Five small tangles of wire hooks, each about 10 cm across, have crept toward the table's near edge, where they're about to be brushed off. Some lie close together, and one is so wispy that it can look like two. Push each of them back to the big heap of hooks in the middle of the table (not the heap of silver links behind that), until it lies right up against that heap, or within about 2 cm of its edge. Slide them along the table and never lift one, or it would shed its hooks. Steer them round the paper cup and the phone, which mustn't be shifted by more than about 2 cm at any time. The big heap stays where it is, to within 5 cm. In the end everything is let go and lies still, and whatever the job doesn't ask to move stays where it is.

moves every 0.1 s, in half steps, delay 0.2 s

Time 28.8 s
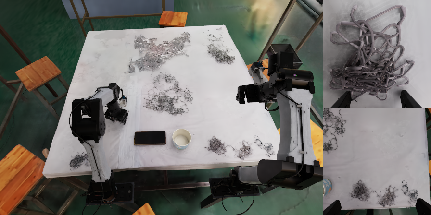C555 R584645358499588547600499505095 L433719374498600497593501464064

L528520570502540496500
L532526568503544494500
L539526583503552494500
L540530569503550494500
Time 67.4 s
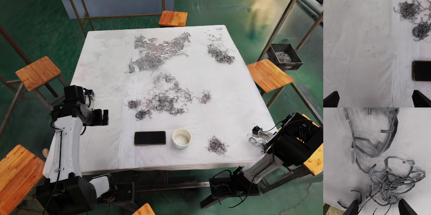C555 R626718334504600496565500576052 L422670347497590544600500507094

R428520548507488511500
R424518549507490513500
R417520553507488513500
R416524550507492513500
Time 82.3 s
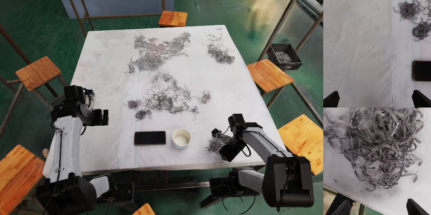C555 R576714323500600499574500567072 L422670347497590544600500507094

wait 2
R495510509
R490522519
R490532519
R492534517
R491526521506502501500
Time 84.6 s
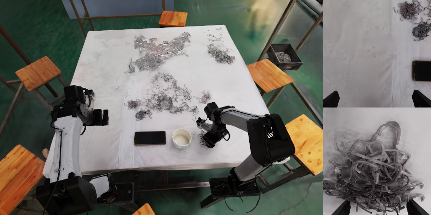C555 R559718342505600494575500566072 L422670347497590544600500507094

R438522579511486509500
R437526577509480509500
R425524588511474509500
R416522601511468509500
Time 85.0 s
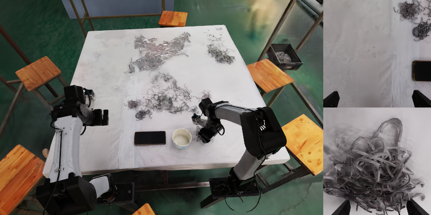C555 R556718347505600493573501568072 L422670347497590544600500507094

R402526611511462511500
R404532618515466512500
R408534600514470514500
R407538610513472512500
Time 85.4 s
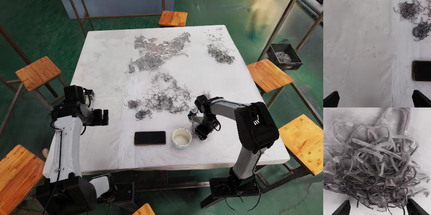C555 R553718350506600493569501572072 L422670347497590544600500507094

R500500500500500500500
R500500500500500500500
R505502491
hold
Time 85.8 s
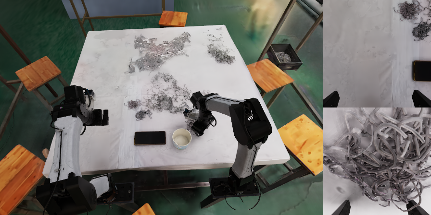C555 R548718356506600494565501576072 L422670347497590544600500507094

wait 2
R491504509502496502500
R486508516504492504500
R475512527507488507500
R463512540511486511500
R452510549511488511500
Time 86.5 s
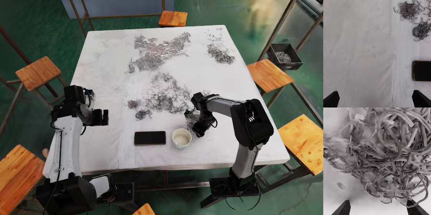C555 R549718356506600494564501577072 L422670347497590544600500507094

R441510556511490509500
R435510553509498507500
R438514545505504505500
R454516533504508504500
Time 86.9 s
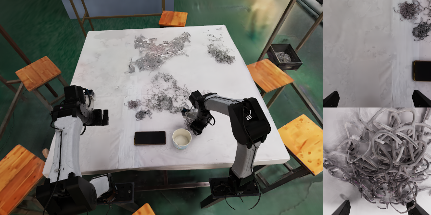C555 R543718361503600498560500580072 L422670347497590544600500507094

R459516527502514504500
R461512524502518502500
R459512525502520502500
R465514520502514502500
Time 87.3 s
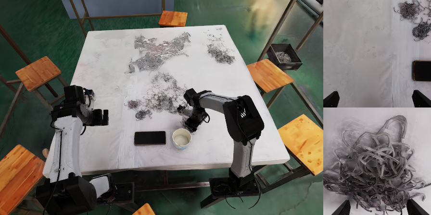C555 R538718365502600498564500577072 L422670347497590544600500507094

R472518517502512502500
R474518519502508502500
R471520523502506500500
R469520525
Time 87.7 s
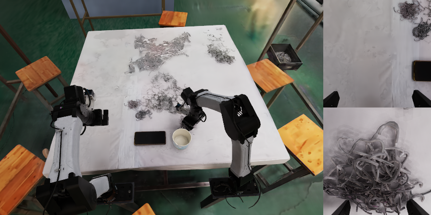C555 R535718366501600499569500572072 L422670347497590544600500507094

R469522525502504500500
R473522521
R478522518
R482518514
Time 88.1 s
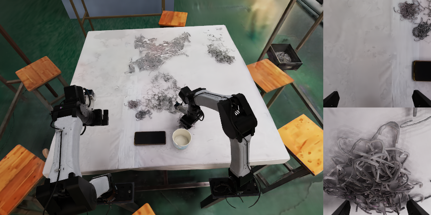C555 R533718368502600498570500571072 L422670347497590544600500507094

R482518514
R482518514
R500500500500500500500
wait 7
R509490489500500500508
R521482478500500500508
R538444484500498500505
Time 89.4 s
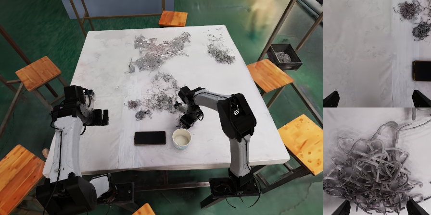C555 R533718368501600498570500571075 L422670347497590544600500507094

R547408497
R552412534506496503500
R555434561508494503500
R554464573506490503500
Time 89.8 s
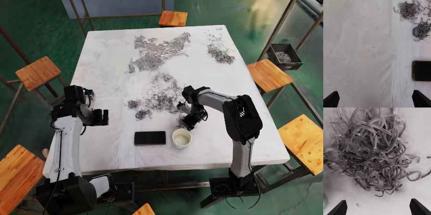C555 R539710366501600497571501571080 L422670347497590544600500507094

R539486549500490500500
R537500549498490498492
R538506553496488498492
R546504570498488500495
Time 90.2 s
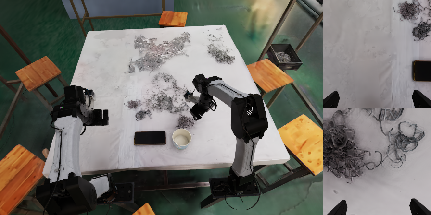C555 R547705376500600500570500571077 L422670347497590544600500507094

R540502557500492500500
R542502555500492500500
R540502555498490500500
R544502572500490500500
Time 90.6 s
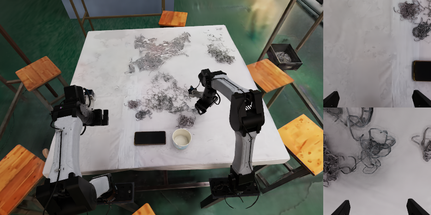C555 R553705384499600501569500572072 L422670347497590544600500507094

R538506553498492500500
R543508549496492500500
R541508549496490500500
R541506559498490502500
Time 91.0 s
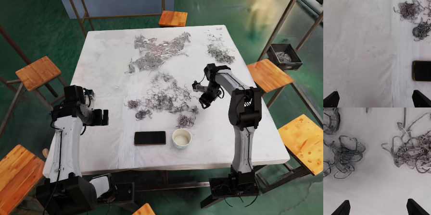C555 R560705395499600501568500574072 L422670347497590544600500507094

R537508547496492502500
R531522528494494499500
R520532514494494499500
R513538510494494499500
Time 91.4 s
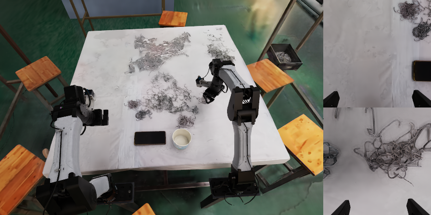C555 R566706404498600503566499575072 L422670347497590544600500507094

R511536513498494500500
R508532517
R510526521
R512528521
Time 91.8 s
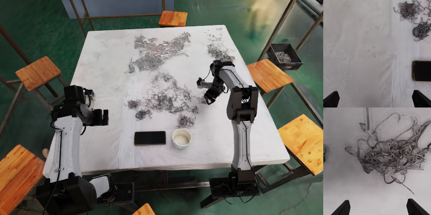C555 R567710404499600500564501577072 L422670347497590544600500507094

R510530521
R509528523
R507522523
R508516521
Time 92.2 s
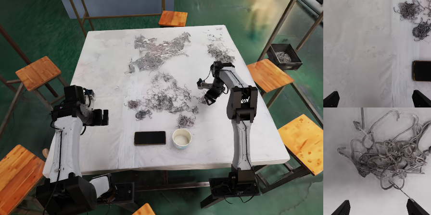C555 R568712405499600499564501577072 L422670347497590544600500507094

R506512519
R504510517
R504510517
R504510515
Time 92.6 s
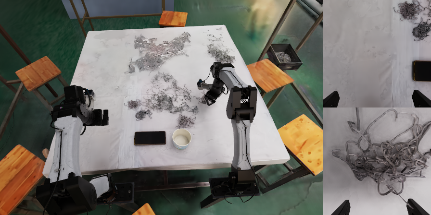C555 R568714405499600499564501577072 L422670347497590544600500507094

R504510515
R505508513
R503506510
R501502506
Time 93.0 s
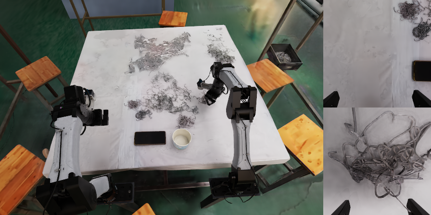C555 R569715407499600500564501577072 L422670347497590544600500507094

hold
hold
hold
hold
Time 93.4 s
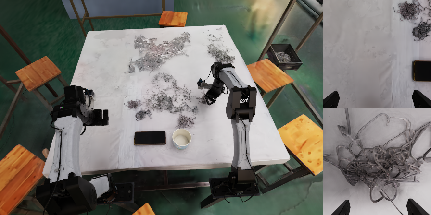C555 R569715408498600501563500577072 L422670347497590544600500507094

R498510504500500502500
R495526509502500504500
R495534509
R497538506
R494532503
R492528501500500504500
R483526508503500506500
